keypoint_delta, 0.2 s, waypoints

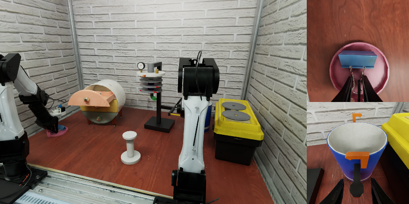R 219 336 793, 42 42 80, 89 0 -46, 45. L -545 444 811, 12 93 34, 93 2 -37, 19. Camera 462, 0 32 95, 100 0 0

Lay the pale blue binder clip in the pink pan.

R499500498504500497496500502 L500505500487500504522501491
